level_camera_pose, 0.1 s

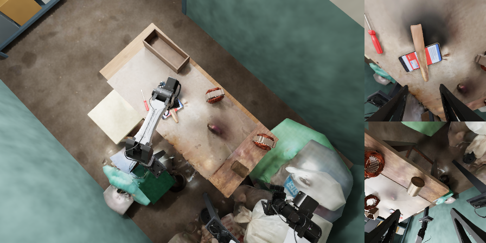R 421 851 -265, -15 97 20, -16 18 -97, 95. L -67 899 193, 4 100 4, 96 -5 26, 62. Camera 1039, 0 99 11, 100 0 0
R605713184485597520484518403095 L483725298504600504596495526062

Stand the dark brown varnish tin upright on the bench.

R602716188476594523468515406095 L482733300501600500591499541062
